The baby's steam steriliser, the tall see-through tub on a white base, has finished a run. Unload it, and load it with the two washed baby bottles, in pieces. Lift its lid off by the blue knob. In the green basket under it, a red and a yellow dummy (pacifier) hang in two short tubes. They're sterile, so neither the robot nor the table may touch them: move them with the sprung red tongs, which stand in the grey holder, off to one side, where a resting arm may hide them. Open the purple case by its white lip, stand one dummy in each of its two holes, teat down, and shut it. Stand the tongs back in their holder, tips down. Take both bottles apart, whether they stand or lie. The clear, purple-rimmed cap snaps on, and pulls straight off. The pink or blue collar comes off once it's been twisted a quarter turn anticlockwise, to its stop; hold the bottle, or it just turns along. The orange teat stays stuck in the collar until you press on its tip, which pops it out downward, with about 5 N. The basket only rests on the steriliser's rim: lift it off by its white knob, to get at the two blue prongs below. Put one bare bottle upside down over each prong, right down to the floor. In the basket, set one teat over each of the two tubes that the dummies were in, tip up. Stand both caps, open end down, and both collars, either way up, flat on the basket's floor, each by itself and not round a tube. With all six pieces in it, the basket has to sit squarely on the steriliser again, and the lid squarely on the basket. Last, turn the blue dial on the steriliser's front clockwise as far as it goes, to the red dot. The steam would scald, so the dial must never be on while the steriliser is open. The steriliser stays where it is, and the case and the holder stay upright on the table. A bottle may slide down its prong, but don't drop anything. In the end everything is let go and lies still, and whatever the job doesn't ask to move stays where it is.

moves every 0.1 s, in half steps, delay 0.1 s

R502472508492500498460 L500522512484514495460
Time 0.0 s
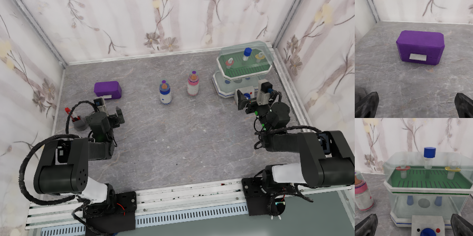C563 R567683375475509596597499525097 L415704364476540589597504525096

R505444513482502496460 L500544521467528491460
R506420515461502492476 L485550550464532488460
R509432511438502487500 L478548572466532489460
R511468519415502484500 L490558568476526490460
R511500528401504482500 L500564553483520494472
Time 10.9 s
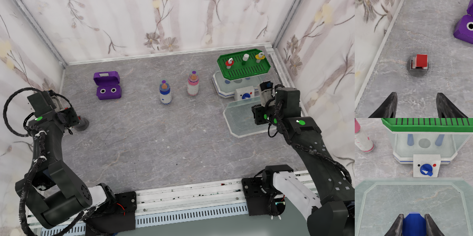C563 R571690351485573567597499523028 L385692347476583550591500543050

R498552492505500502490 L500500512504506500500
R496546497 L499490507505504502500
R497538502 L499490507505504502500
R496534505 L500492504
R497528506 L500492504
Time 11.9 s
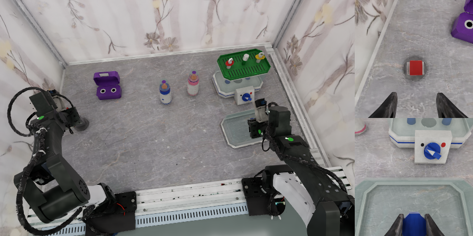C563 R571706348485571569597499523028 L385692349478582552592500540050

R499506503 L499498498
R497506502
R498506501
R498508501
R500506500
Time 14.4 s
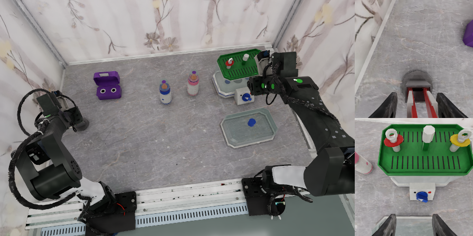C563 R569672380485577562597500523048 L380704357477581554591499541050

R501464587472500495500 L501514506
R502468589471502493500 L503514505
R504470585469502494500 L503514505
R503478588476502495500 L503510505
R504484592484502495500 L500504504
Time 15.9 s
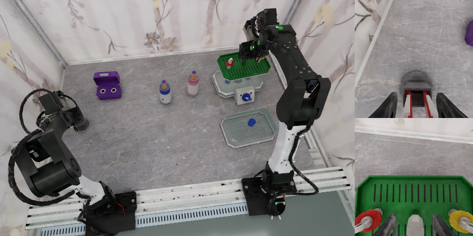C563 R567679414487586549597502523048 L380706358477582552591500541050

R508500493
R509488495
R509478495506502499500
R508478493
R507480492
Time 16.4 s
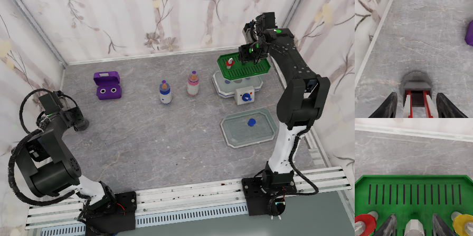C563 R568681414487586549597501523048 L380706358477582552591500541050

R505482493
R505484493
R504492495
R503502498
R502508499
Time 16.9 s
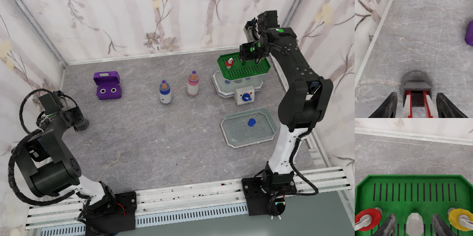C563 R568678413487585551597501523048 L380706358477582552591500541050

R502508499
R500506500
hold
hold
hold
R501502502500500500461
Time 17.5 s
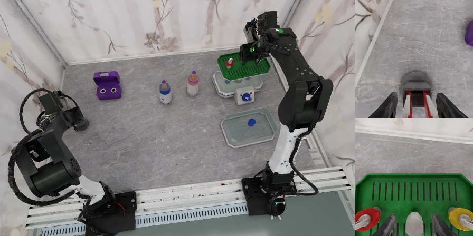C563 R568678412488585551597501523048 L380706358477582552591500541050

R501502502500500500461
R500502500500500500480
R500502500499500498490
R500502500499500498490
R500502500500500500490
R500488500
R500474500
R498448501
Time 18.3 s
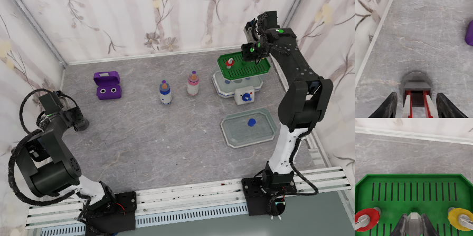C563 R568678412488585551597500522020 L380706358477582552591500541050

R498424501
R499422503
R501436497
R501474493493500499490
R502500492490500499490
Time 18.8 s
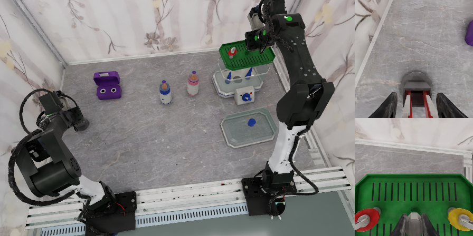C563 R568662414488583555597499522020 L380706358477582552591500541050

R501514493490500499490
R502512499493500499490
R500502504
R499494507
R499494507
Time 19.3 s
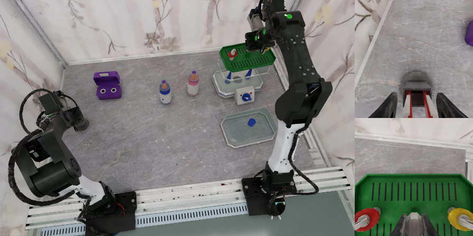C563 R568664412489586550597500522020 L380706358477582552591500541050

R500496504
hold
hold
hold
hold
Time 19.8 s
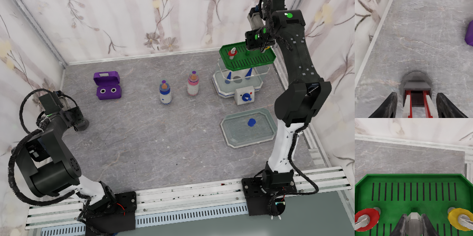C563 R568664413489586551597500522020 L380706358477582552591500541050

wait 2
R474498482503500501490
R448496465505502502490
R421496432
R393472411509502504490
R385452406515504506490
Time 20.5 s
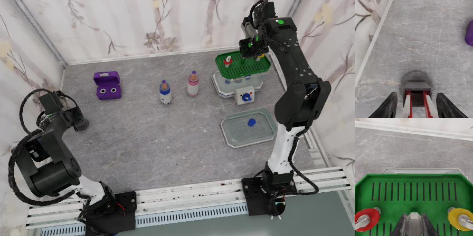C563 R558671403489589544597500525020 L380706358477582552591500541050

R391450408517508506490
R401466409515510506490
R405482409509512504490
R403488410507512505490
R403488410507514505490
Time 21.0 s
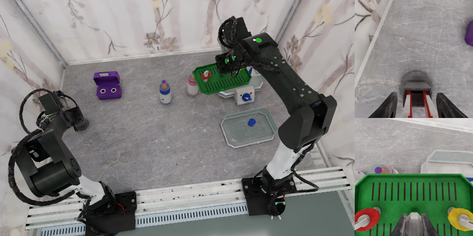C563 R534667383486587547596499529020 L380706358477582552591500541050

R401496413508514507490
R401504418508514507490
R403522426508514507490
R402534436509514509490
R402548445508514507490
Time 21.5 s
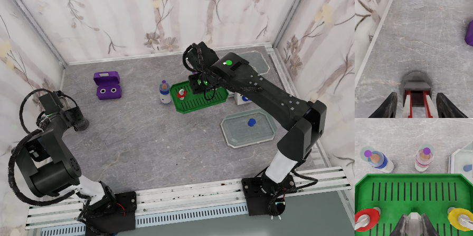C563 R512669366484587547595501531020 L380706358477582552591500541050

R399562451507514505490
R396574453506512503490
R396578450505512502490
R398576449505512502490
R399570451505512502490
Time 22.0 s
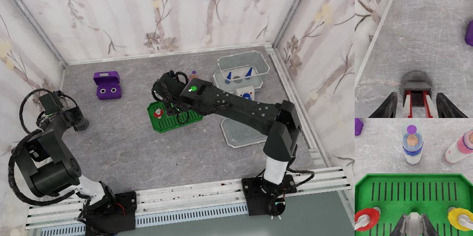C563 R488685351484587546595500532020 L380706358477582552591500541050

R398556457507510505490
R399546458510510506490
R414540466510508506490
R429542471510508506490
R453542483509508504490
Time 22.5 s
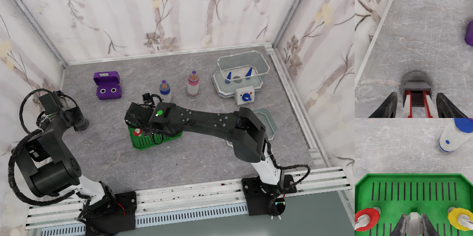C563 R467698341482587546594501534020 L380706358477582552591500541050

R466542492509508504490
R478540498508508502490
R485536502508508502490
R492532502508508502490
R498528501510506501490
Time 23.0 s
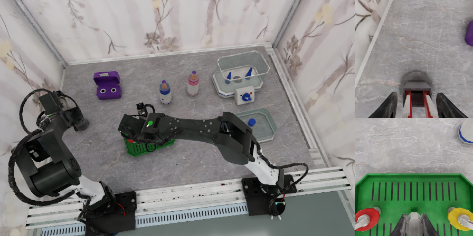C563 R462707339482587546594502533020 L380706358477582552591500541050

R504528500508506498490
R512532498507506496490
R513526499506506494490
R514522501506506494490
R512514500507506496490
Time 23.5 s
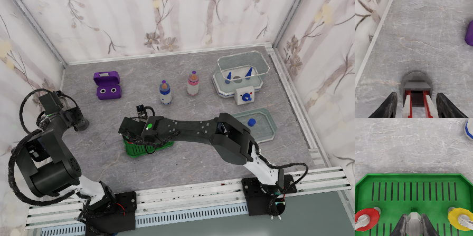C563 R461710339481586546594503533020 L380706358477582552591500541050

R512512500507506496490
R513510499507506496490
R513512499506506494490
R513510499506504494490
R509506500
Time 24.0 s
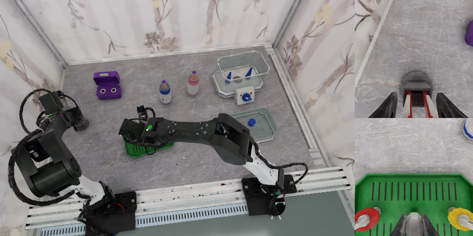C563 R461711339482586549595502531020 L380706358477582552591500541050

R507506501
R504502500
hold
hold
R502502499499500498529 L500500500500500500472
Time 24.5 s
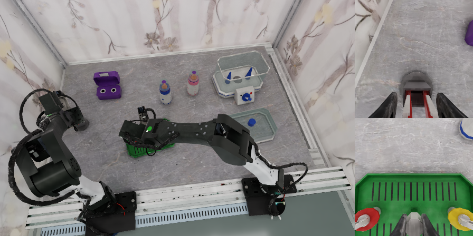C563 R462712339484585550595500530020 L380706358477582552591500541050

R502502499499500498529 L500500500500500500472
R502502499497500499519 L500500500500500500485
hold
hold
hold
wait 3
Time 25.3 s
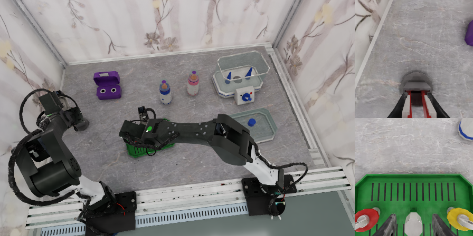C563 R462712339484585550595500530047 L380706358477582552591500541023

hold
R499472498 L500478500
R497444499 L499456498
R499410487493508516500 L499434498
R504388475485516527500 L499420498
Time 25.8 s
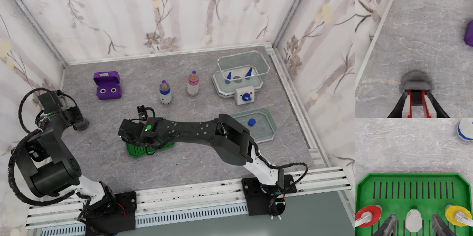C563 R461707339484586549595501530047 L380703358477582552591500541023

R522372462475528542500 L503418489499498498500
R525346458468538557500 L505424484495498496500
R531344473468540573540 L519410480494506497500
R536364487469538579540 L530396476494514497500
R549398505472536580530 L575420462495542498500
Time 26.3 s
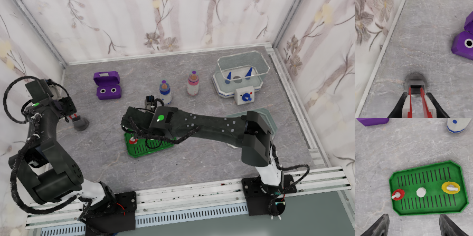C563 R468684332466586539594533508087 L380685359477582553592500540023

R544412517474534584509 L617452450496570500500
R543418524477528589505 L648492437492584498500
R543410528481524593500 L656516431489590497500
R547406535486520597500 L653524430489590497500
R549404539492516601500 L650520432492588498500
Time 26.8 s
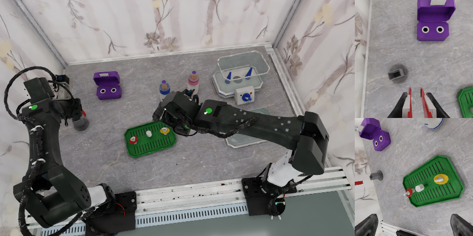C563 R483678337445575537574565480096 L400677352498581558600502502023

R559408545498508602500 L648516433494588497500
R568408547505502603500 L646514434495588496500
R576410549515494600500 L645512435495586496500
R581410546523488595500 L643512436496586497500
R585414542531480584500 L634522436495580496500
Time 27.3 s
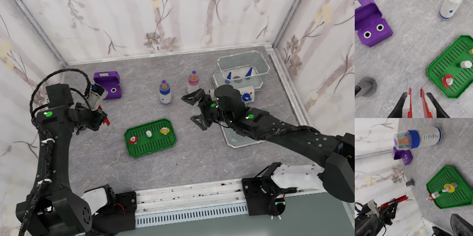C563 R507675350420540544524590463096 L430677342529582549583503445023

R590416537536476572500 L624534435493572495500
R592420533541472557500 L585558448493550495500
R593434530541470544500 L554570461493532495500
R596448528540470530500 L524552477497516495500
R599454529537472521500 L512524493503508496500
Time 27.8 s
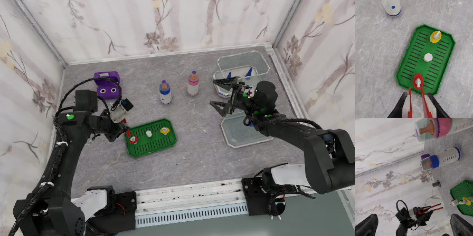C563 R532673366412509547493595468096 L446687334543584533562499422023

R586460527535478513500 L507504501504506495500
R575460531532484507500 L508502498502506495500
R538458511531486501500 L508504493500504496500
R510464494527486499500 L509504492499504494500
R493468483523488496500 L507504492
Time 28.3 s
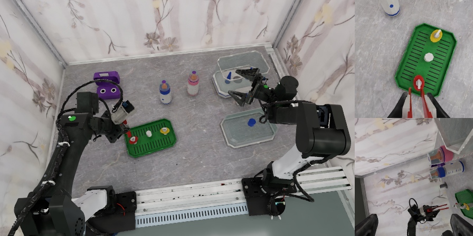C563 R547671374410499544486595473096 L446687335544583535561501421023

R492474486519492496500 L505504493
R495478491517494497500 L503502496
R496478493517496497500
R497480495515498498500
R498486497511500499500
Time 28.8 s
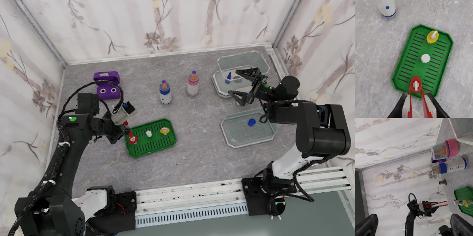C563 R547669373409498540488597478096 L447687334546582534560499420023

R499490498506500499500
R499494498
R499496498
hold
hold
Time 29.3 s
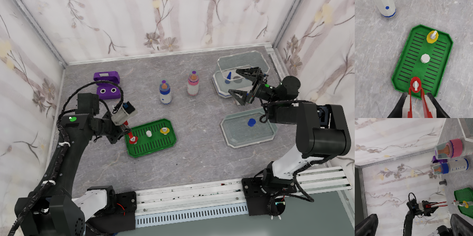C563 R547668372408497540488597481096 L447687334546582534560499420023

hold
hold
hold
L497510504505496497500
L498518508509492492500
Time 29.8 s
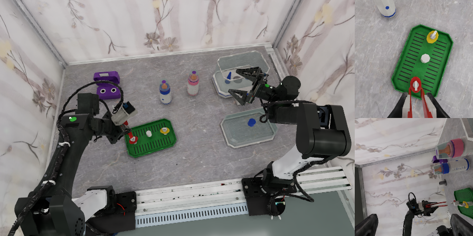C563 R547668372408497540489598481096 L447688334546582534560499420023

L496526509510492490500
L494522515511492491500
L495516516511494491500
L499512514509496495500
L498508513507496496500
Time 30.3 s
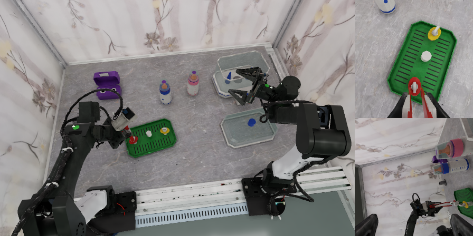C563 R547668372408497540489598481096 L447695333548579537562499422023

L500506512504496495500
L499508507
L498510505501496497500
L498510505
L498504508
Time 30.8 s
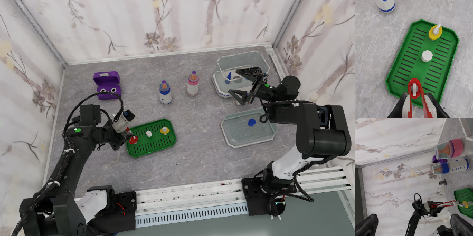C563 R547668372408497540489597481096 L447697333549579538562499422023

L498500508
L498498508
L497498506
L498500505
L498500505
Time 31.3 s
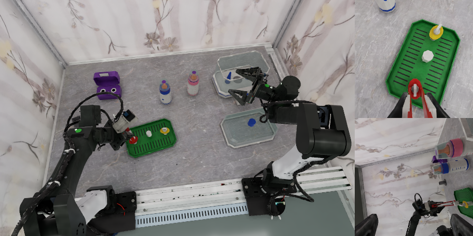C563 R547668372408497540489597481096 L447697333548578539563500422023

L498500505
hold
hold
hold
hold
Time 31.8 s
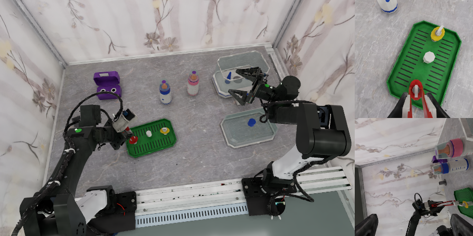C563 R547668372408497540489597481096 L447697334548578539563500423023

hold
hold
hold
L500500500500500500489
L500498500500500500489
L500498500500500500493
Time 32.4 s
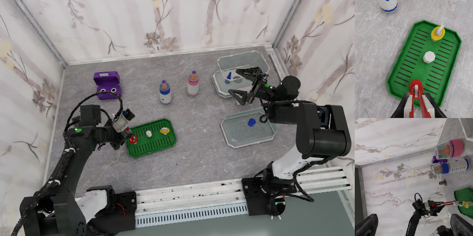C563 R547668372408497540489597481096 L447697334548578539563499423017

L500498500500500500495
L500498500500500500495
L500498500500500500495
L500478500500500500505
L499460498
L499436498
L501422497
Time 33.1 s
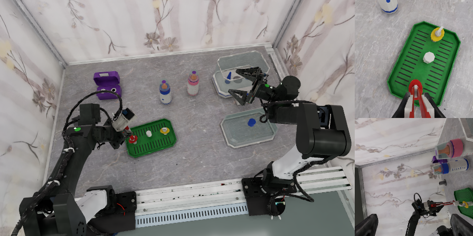C563 R547668372408497540488597481096 L447694334548578539564499423017

L488410511498492501500
L474404528496482500500
L446430567495464498500
L424466598495450498500
L410496613493442499500
